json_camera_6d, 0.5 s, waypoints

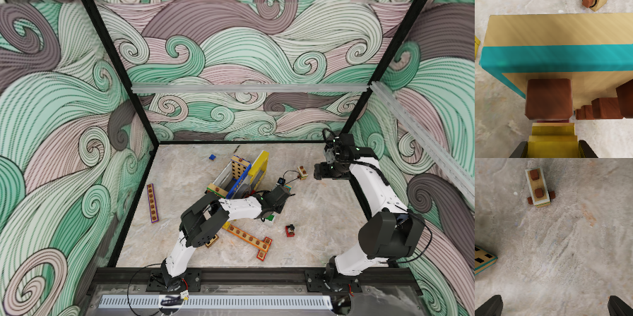R 384 78 827, 1 35 94, 100 -1 -1, 85. L 182 194 910, 36 0 93, 86 38 -33, 39. Camera 876, -1 -65 -76
{"right": {"position": [0.384, 0.078, 0.827], "rotation": [-0.001, -0.935, 0.353, 1.000, -0.006, -0.013], "gripper": 0.085}, "left": {"position": [0.182, 0.194, 0.910], "rotation": [0.355, -0.925, -0.137, 0.863, 0.381, -0.332], "gripper": 0.039}}

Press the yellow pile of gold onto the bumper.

{"right": {"position": [0.384, 0.078, 0.827], "rotation": [0.000, -0.935, 0.354, 1.000, -0.005, -0.013], "gripper": 0.085}, "left": {"position": [0.183, 0.192, 0.909], "rotation": [0.356, -0.925, -0.136, 0.863, 0.381, -0.332], "gripper": 0.062}}
